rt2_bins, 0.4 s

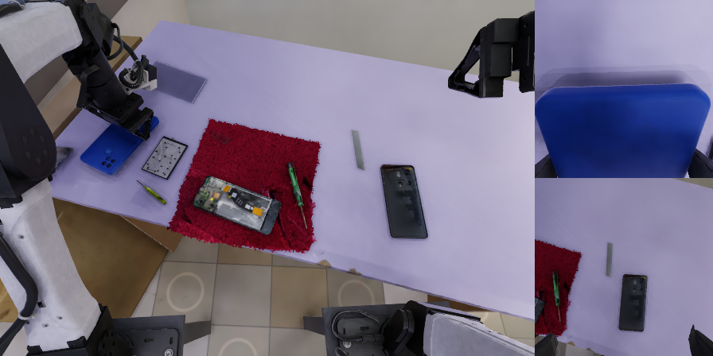R 273 -277 317, 49 1 -87, 1 -100 0, 92. L 430 266 24, -5 0 -100, -52 -86 3, 84. Camera 50 -3 556, 42 -4 -91, -5 -100 2

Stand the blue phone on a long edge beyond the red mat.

0 130 133 125 133 129 131 0 125 86 170 85 134 160 89
